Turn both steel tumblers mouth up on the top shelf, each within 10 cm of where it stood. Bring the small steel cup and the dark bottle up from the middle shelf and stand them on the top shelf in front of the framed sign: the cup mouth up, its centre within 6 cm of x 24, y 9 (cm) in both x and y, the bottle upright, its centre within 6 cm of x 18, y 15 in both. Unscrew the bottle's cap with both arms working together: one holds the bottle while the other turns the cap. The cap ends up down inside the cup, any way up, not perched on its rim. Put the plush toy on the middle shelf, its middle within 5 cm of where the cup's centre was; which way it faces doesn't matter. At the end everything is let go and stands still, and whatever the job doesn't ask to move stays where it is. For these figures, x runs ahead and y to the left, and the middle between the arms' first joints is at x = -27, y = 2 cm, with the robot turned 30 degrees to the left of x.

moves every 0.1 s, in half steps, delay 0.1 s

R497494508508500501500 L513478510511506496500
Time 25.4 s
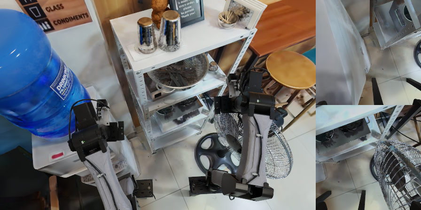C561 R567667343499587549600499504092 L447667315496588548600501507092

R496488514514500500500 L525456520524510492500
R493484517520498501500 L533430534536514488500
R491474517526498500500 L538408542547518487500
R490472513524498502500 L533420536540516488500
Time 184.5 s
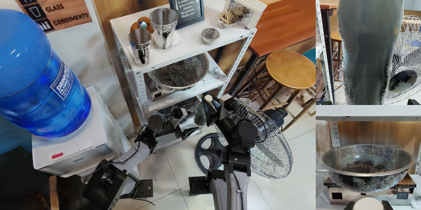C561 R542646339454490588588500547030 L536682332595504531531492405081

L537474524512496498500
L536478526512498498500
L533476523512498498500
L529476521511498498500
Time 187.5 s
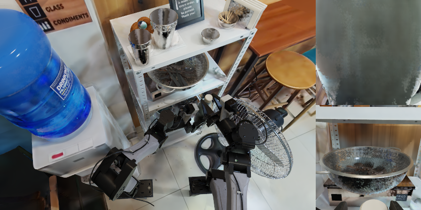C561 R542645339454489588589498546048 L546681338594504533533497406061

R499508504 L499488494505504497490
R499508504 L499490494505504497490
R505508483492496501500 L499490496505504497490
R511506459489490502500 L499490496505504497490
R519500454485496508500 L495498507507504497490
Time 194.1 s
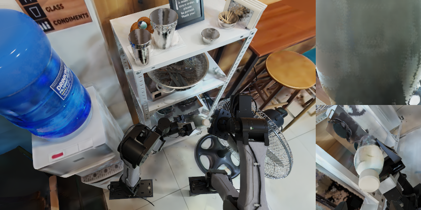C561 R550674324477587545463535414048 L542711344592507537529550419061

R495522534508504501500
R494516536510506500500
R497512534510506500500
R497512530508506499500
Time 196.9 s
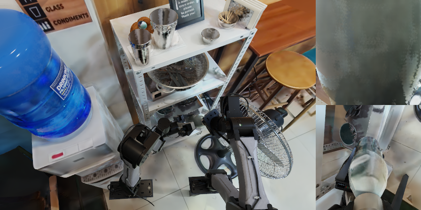C561 R547684329477587544566547442030 L542711345592507538529551419061

R500500500539348421490
R498500500539348421490 L500496500
R496500499539348421490 L500494500
R496502499537348421490 L500492500
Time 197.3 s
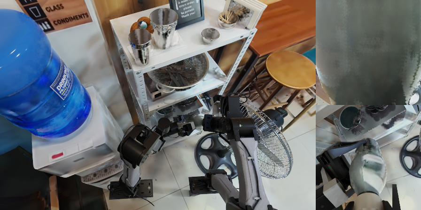C561 R547683329478587545598520509030 L542712345592509538529550418061

R496502499537348421490 L502492498
R496502499537348421490 L502492498
R496502499537348421490 L502494498
R496504499537348421490 L500494500
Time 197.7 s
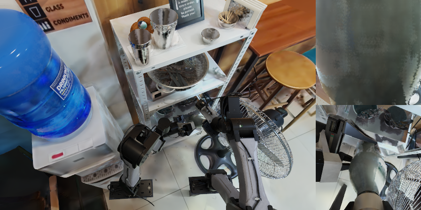C561 R547683329479587545568479571030 L542712345592508538530550418061

R496504499537348421490 L502494500
R496504499535348420490 L502494498
R498504500535348422490
R500504498525390443490
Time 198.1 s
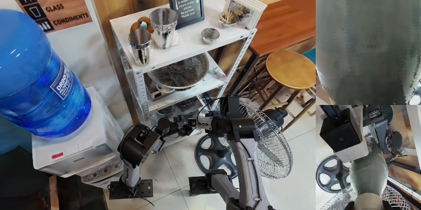C561 R547683329479586546494452587030 L542711345592507538530550419061

R498506498514430466490
R497508495503462482490
R498508498499478492490
R498508498497488495490
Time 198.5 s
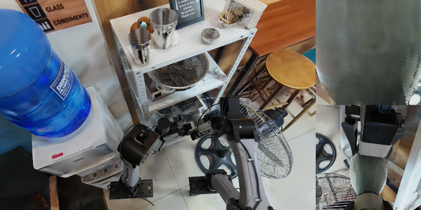C561 R547683329479586547456449574030 L542711345592508539530550419061

R498508498496492499490
R499508496494496501490
R499506496494498501490
R497506495495500503490
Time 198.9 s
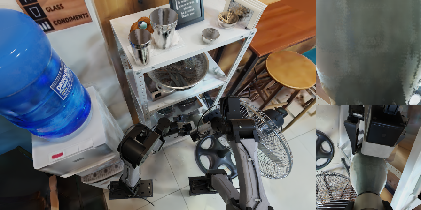C561 R547683330479586547451449571030 L542711345592508539530550419061

R497504493
R497502495
R499504496
R499502496
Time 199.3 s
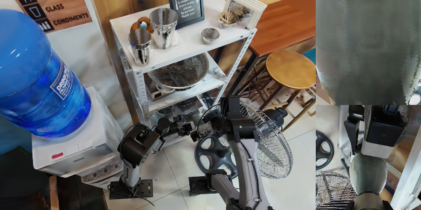C561 R547683329478586547451449571030 L542711345592507539530550419061

R499502496
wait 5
R499498494
R500494490496500501490
R502490486
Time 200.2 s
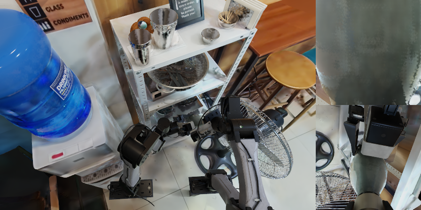C561 R547683329478586546452449571030 L542711345592507538530550419061

R503484484
R504480485 L497500504
R504482488 L497500506
R504480490 L495504507
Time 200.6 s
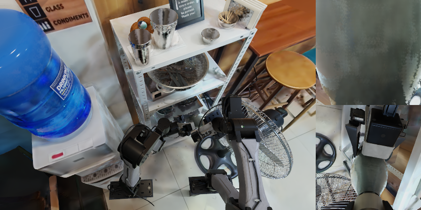C561 R547682328477587544453450573030 L543710344593506537529551419061

R506478491 L495508507
R507476493 L495508507
R509474493505500497490 L495508507
R509476495507500495490 L495508507
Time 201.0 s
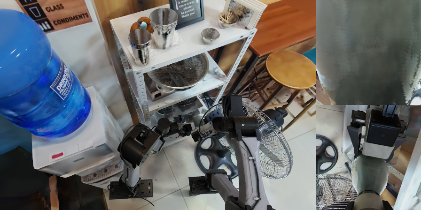C561 R547681327476587542453451574030 L543710344593505537529551419061

R507478497507500495490 L497508506
R506480499507500495490 L497508504
R506482499507500495490 L500508502
R506482499507500495490 L497508504
R508482499507500495490 L500508502
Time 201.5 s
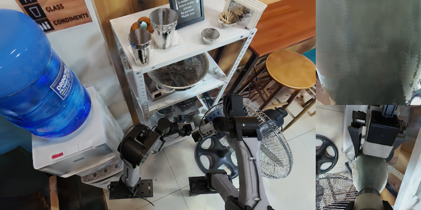C561 R547681327476587542453451574029 L543710344593505537529551419061

R506484499507500495490 L500508502
R506488501507500497490 L500506502
R505490505507500497490 L498504502
R505490507507500497490
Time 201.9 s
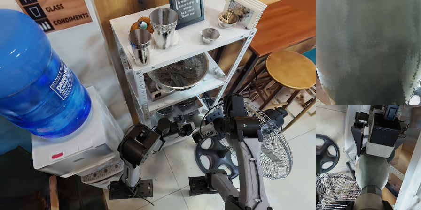C561 R548680326477588542452452574029 L543711344593507537529550419061

R503492507506500499490
R501494506
R501496506
R501498506
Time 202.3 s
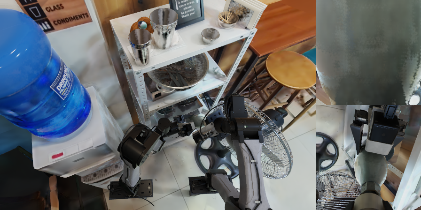C561 R548679326478588543452452573029 L543711344593507537529550418061

R501498506
R501498506
R501498506
R501500504
hold
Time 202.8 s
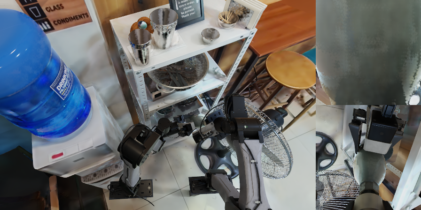C561 R548679326478587544452451573029 L543711344593507537529550418061

hold
hold
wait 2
R503478480493506507490
R506456460488514512490
